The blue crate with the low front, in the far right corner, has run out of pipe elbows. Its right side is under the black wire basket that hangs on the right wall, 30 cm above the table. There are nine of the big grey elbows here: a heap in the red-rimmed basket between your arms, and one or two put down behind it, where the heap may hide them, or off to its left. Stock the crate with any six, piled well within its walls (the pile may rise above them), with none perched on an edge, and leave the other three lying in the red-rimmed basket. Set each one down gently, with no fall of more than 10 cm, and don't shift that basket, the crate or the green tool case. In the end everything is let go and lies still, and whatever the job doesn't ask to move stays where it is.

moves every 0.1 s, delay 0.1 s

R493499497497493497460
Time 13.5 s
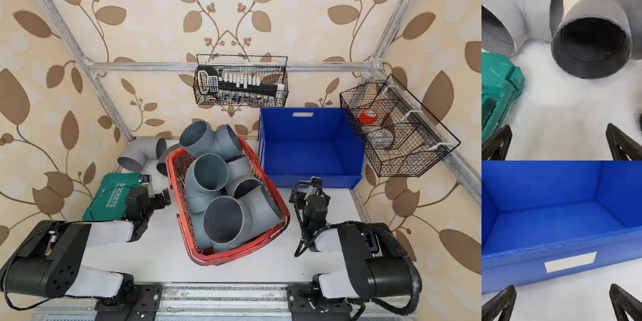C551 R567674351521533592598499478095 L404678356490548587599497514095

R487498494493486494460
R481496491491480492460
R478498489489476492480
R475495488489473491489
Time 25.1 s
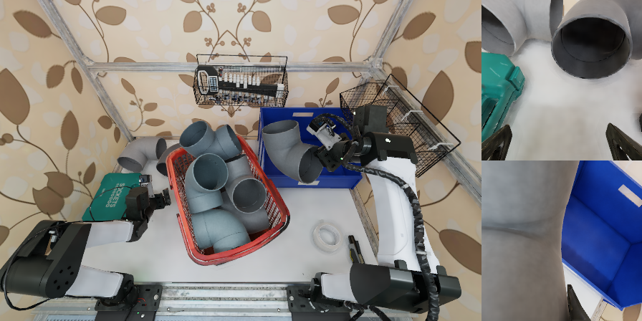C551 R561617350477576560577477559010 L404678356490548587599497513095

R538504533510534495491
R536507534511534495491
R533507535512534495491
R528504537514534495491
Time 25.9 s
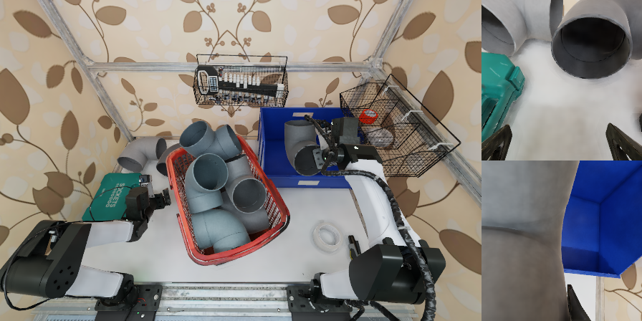C551 R573634362516576564595472510010 L404678356490548587599497513095

R524501542523536497491
R524497543525536498491
R525496543526536498491
R527496542527535498491
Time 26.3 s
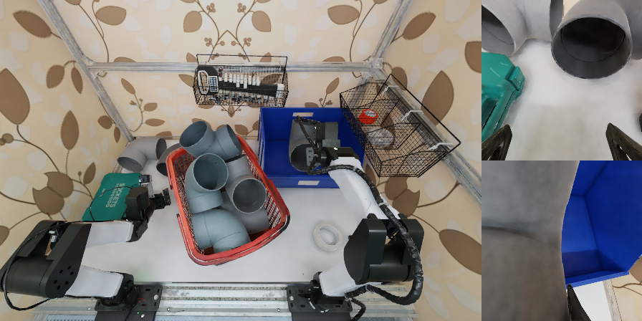C551 R575643371532571562595472483010 L404678356490548587599497513095

R528497541528535498491
R530498540529535497491
R530498540529535497491
R531496539530535495491
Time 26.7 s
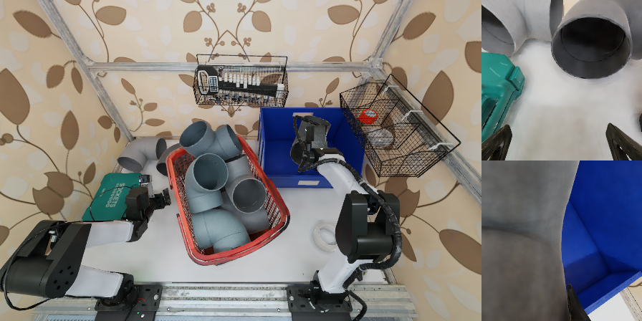C551 R580654380546566560587477457010 L404678356490548587599497513095

R532493539530535494491
R533489538532535491491 L500491507504504505460
R533486536532536489491 L500482514509507511460
R532489532530534487491 L500473520514511515460
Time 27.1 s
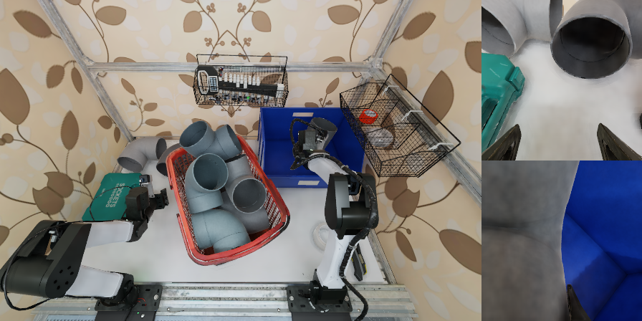C551 R585666390560559553574483435010 L404678356490547588599499512066

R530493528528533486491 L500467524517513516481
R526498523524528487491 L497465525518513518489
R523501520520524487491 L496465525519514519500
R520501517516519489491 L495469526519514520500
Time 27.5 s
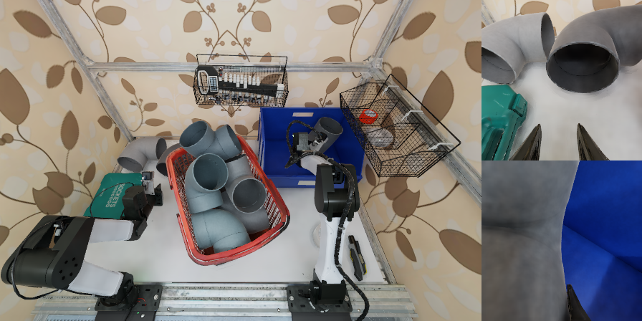C551 R590677399573550547560488421010 L404672361494536593599513501037

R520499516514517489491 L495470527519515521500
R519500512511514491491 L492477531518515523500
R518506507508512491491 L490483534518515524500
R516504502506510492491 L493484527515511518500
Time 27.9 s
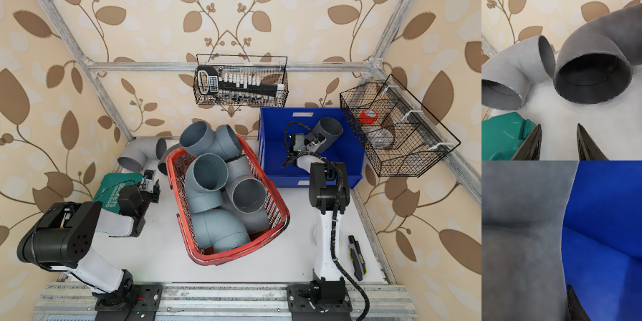C551 R592681405577545545554492416010 L401671367500526597595531491036

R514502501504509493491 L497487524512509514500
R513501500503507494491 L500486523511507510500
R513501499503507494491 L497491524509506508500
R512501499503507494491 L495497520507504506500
